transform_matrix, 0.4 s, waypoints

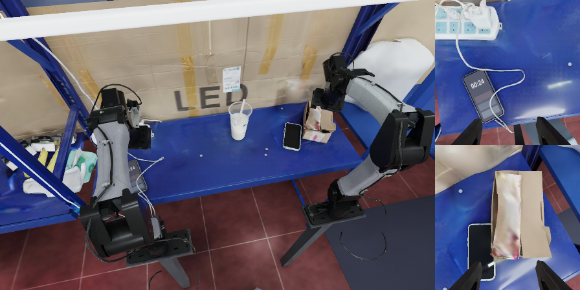R 346 -374 182, 44 -25 -86, -47 -88 2, 60. L 278 321 212, 45 -6 -89, -14 -99 -1, 59. Camera -248 159 815, 61 -12 -79, -19 -98 -1
right matrix: 0.768 -0.466 0.440 0.346 -0.396 -0.885 -0.247 -0.374 0.504 0.015 -0.864 0.182; gripper: 0.060
left matrix: 0.880 -0.143 0.454 0.278 -0.130 -0.990 -0.060 0.321 0.458 -0.006 -0.889 0.212; gripper: 0.059

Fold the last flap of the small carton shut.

right matrix: 0.764 -0.465 0.447 0.348 -0.395 -0.885 -0.247 -0.373 0.511 0.012 -0.860 0.186
left matrix: 0.879 -0.143 0.454 0.278 -0.130 -0.990 -0.061 0.321 0.458 -0.005 -0.889 0.212
